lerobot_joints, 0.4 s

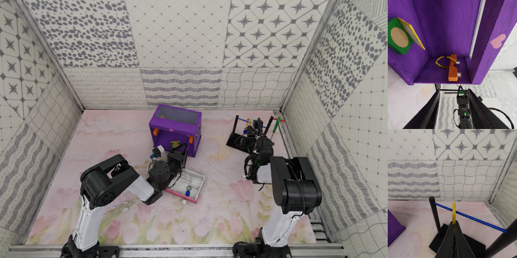R joints -1 102 35 62 -2 -1, 468 -311 164, 100 1 -10, 1 -100 1, 4. L joints -46 123 45 77 -17 -89, 388 -24 119, 88 -48 -3, 3 -1 100, 49. Camera -117 -56 884, 63 -1 -78, -1 -100 1
{"right_j1.pos": -0.9, "right_j2.pos": 102.2, "right_j3.pos": 35.3, "right_j4.pos": 62.2, "right_j5.pos": -2.0, "right_j6.pos": -0.9, "right_grip.pos": 4, "left_j1.pos": -46.1, "left_j2.pos": 122.8, "left_j3.pos": 45.1, "left_j4.pos": 76.6, "left_j5.pos": -17.3, "left_j6.pos": -89.3, "left_grip.pos": 52}

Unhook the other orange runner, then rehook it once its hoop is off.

{"right_j1.pos": 6.5, "right_j2.pos": 105.0, "right_j3.pos": 37.6, "right_j4.pos": 63.4, "right_j5.pos": 15.6, "right_j6.pos": 1.6, "right_grip.pos": 0, "left_j1.pos": -46.1, "left_j2.pos": 122.8, "left_j3.pos": 45.1, "left_j4.pos": 76.6, "left_j5.pos": -17.3, "left_j6.pos": -89.3, "left_grip.pos": 53}
